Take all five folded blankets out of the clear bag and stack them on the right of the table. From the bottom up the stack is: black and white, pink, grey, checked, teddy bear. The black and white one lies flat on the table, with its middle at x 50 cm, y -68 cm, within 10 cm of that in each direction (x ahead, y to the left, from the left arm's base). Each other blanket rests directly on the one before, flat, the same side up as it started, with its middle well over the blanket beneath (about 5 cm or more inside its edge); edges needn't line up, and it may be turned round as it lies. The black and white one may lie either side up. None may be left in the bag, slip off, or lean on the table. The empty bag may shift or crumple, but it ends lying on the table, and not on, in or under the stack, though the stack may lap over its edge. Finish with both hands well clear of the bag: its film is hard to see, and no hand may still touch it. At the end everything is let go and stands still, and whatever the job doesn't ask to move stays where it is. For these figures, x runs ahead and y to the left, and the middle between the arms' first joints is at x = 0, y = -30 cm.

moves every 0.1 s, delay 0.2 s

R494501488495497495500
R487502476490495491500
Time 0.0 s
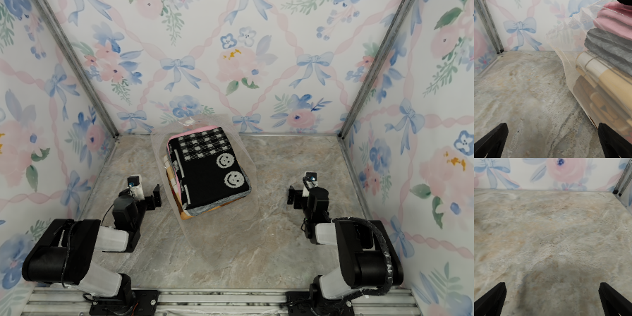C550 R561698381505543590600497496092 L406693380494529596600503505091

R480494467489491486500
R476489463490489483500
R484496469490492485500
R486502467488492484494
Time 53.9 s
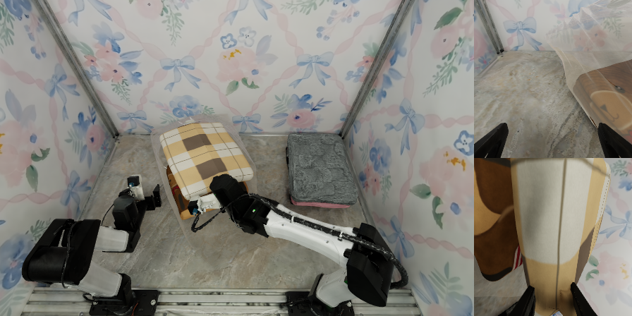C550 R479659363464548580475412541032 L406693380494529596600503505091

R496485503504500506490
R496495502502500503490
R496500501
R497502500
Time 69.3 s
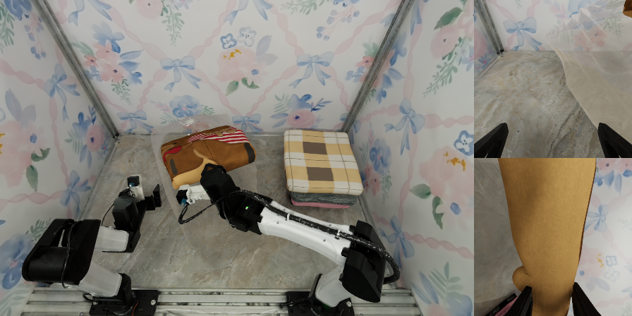C550 R474645365466534587484406530036 L406693380494529596600503505091

R497505501
R497509500
R497508500
R497508500
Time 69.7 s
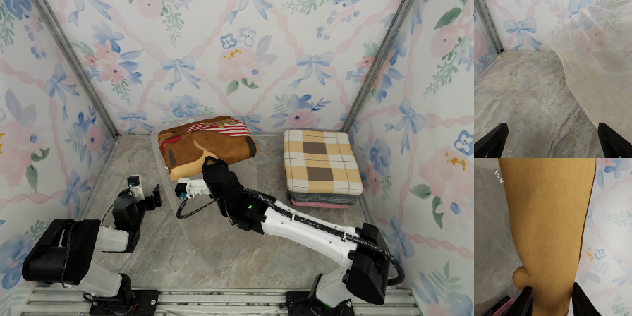C550 R474639366465528589490404526036 L406693380494529596600503505091

R497508500
R497508500
R498508500
R498508500
R498507500
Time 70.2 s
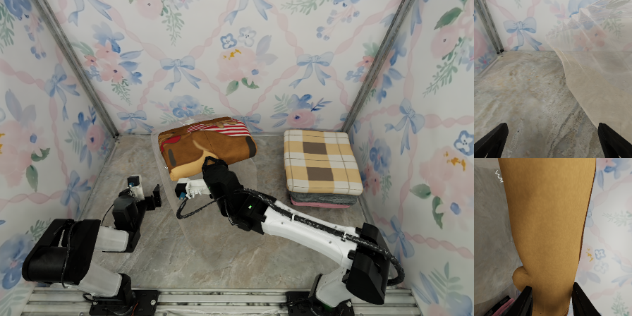C550 R474639366465528589489404526036 L406693380494529596600503505091

R499506500
R500504499
R501503499
R501502499
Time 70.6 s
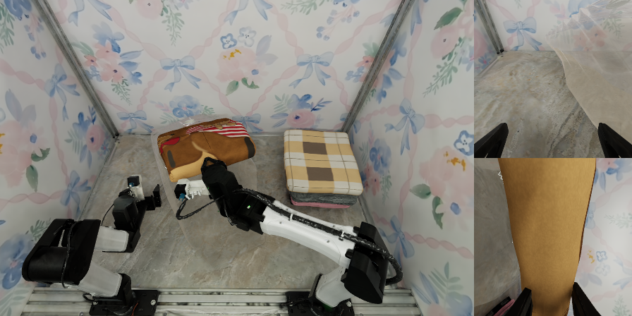C550 R473640366464529589488404527036 L406693380494529596600503505091

R501502500
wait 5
R515501502500502500490
R530501504500503500490
R543501506500505500490
R552492507501506502490
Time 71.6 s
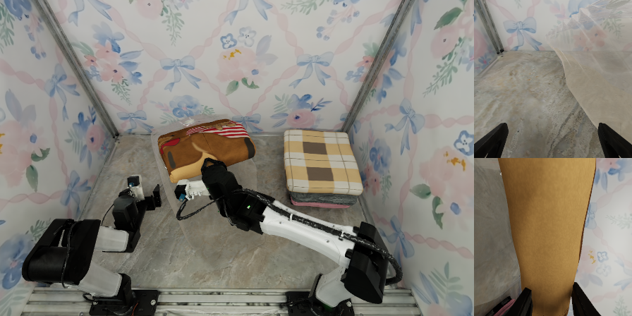C550 R474643366465531588486405528036 L406693380494529596600503505091

R553485507503507503490
R536485502503504503490
R533490502502503502490
R535495503501502500490
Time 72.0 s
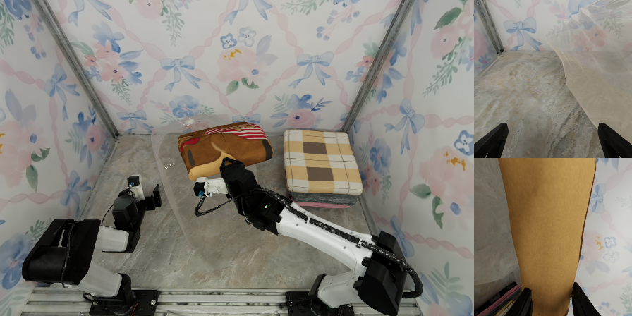C550 R489643369472531591489405530036 L406693380494529596600503505091

R543498504501503500490
R534496502
R534494502502503500490
R535493502502502500490
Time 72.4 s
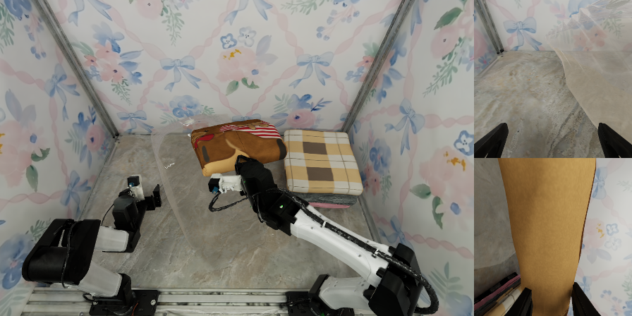C550 R500642370476531592492405530036 L406693380494529596600503505091

R541496503501502500490
R548495505501504500490
R547495504502504500490
R543496503501502500490
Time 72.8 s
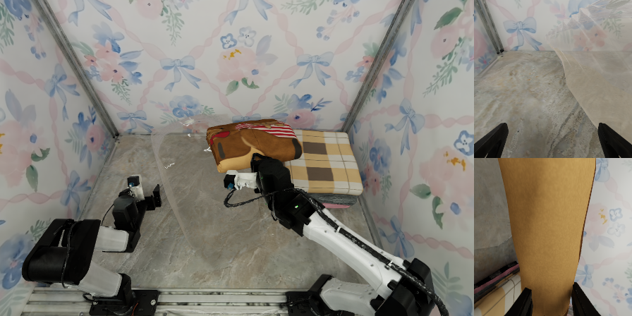C550 R512642372480531593493405530036 L406693380494529596600503505091

R541497502501502500490
R540497503501501500490
R539496503502501500490
R524496501
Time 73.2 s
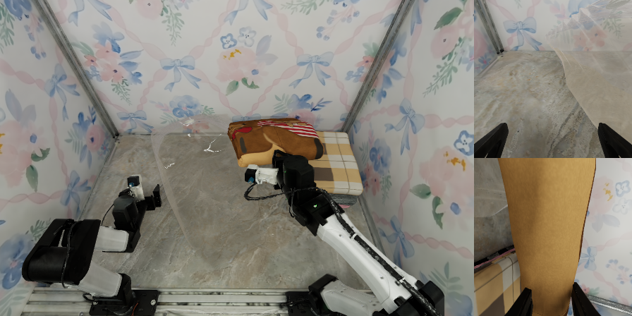C550 R528642375488531594497405531036 L406693380494529596600503505091

R524496501502499500490
R527495501502499500490
R534495502502500500490
R527494501
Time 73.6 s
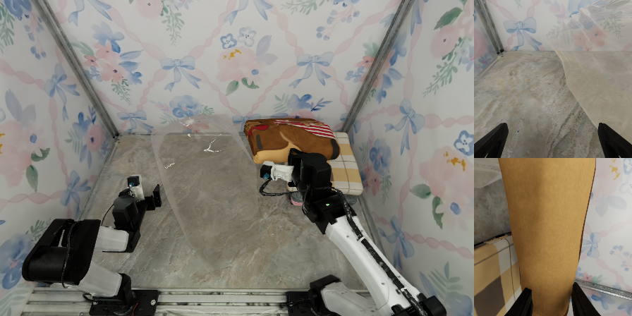C550 R540642377493532595498405532036 L406693380494529596600503505091

R525495501503500500490
R527495501503499500490
R532496502503499500490
R525494502503499500490
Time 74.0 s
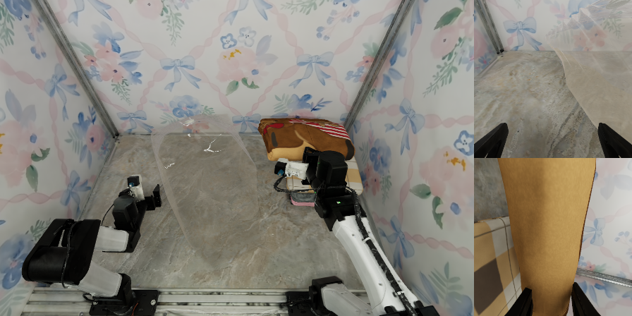C550 R552642378498533595500405533036 L406693380494529596600503505091

R523500501501499499490
R522506502499499499490
R527513503496499500490
R521512502497499499490
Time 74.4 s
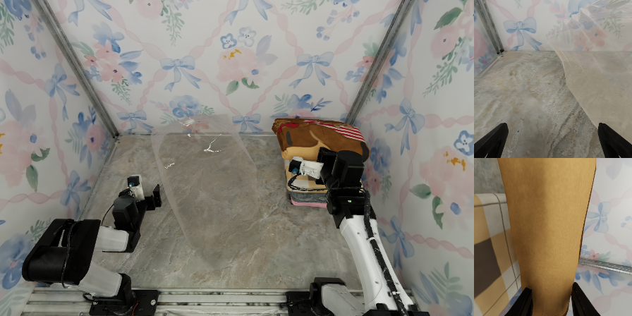C550 R564643378503533594502406533036 L406693380494529596600503505091

R511523499493499499490
R500531495490497500490
R496538493488496500490
R497546492485496501490
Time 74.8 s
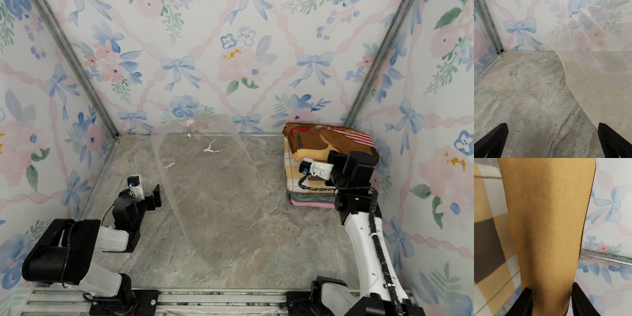C550 R572647378508538592504408538036 L406693380494529596600503505091

R497550492484497501490
R496543493486497502490
R495541492487497502490
R496538491488498502490
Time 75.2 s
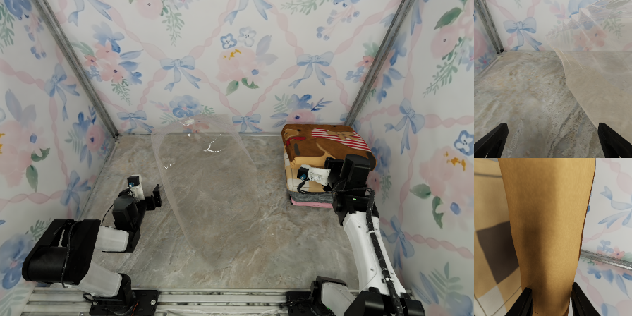C550 R572656377507546588502411546035 L406693380494529596600503505091

R496538491488498502490
R497535492488498502490
R497525495489498502520
R497516497490498502520
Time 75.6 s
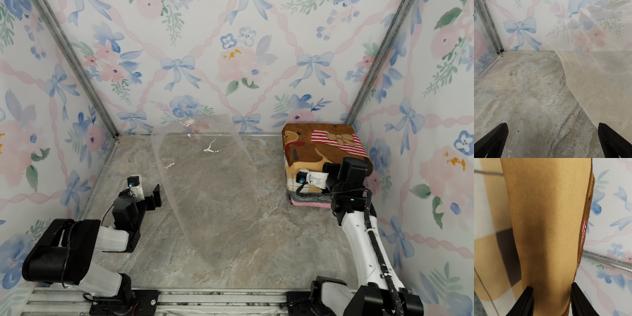C550 R572661377506551586502414551034 L406693380494529596600503505091

R496508495492498502535
R497501494494498502517
R497504492494499502509
R496512490492498502500
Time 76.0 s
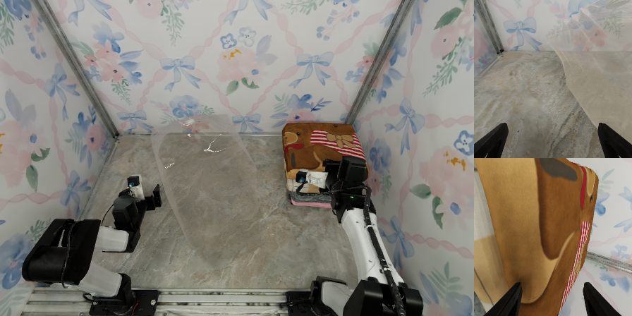C550 R572661378506552585502414552064 L406693380494529596600503505091

R496516489491498503500
R496517489491498503500
R496517489491498503500
R495516489491498503500
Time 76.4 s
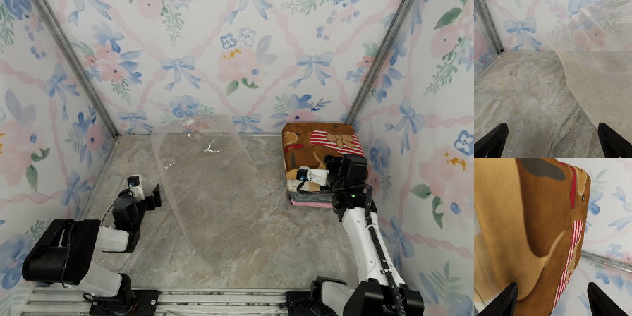C550 R572659378506550586502414550069 L406693380494529596600503505091

R495515490491498502500
R497512492493499502500
R498509494495499501500
R499506496497500501500
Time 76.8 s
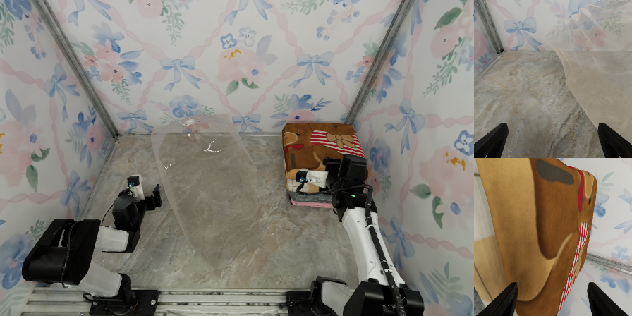C550 R571662377505554584503416554069 L406693380494529596600503505091

R500503498
hold
hold
R499500487497500500513 L486496496499495500500
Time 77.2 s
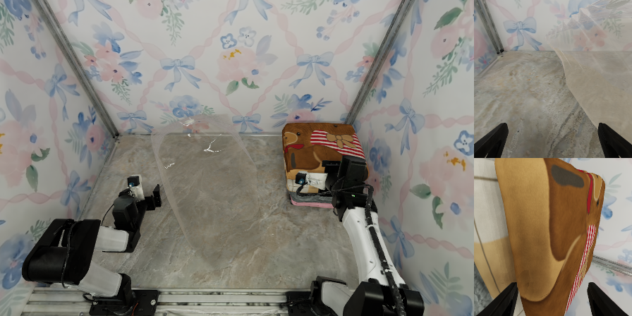C550 R571663375503557582503418557069 L406693380494529596600503505091

R498500473493500501513 L472492491499490499500
R498492462492500501516 L461489487498486499500
R498485458492500501509 L457489484498484498500
R498490471493499500505 L472500487495489498500
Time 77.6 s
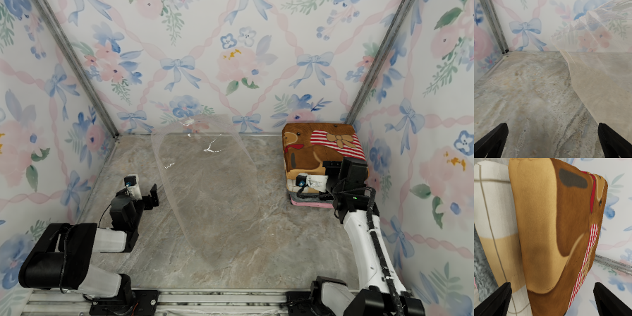C550 R570662370503560580504420560085 L400689379488527596599502512091

R498490478495499500500 L475505487494490497500
R499492484495499500500 L477507488494491497500
R501488485497500500500 L474501489495490498500
R500488489 L481499492497492498500
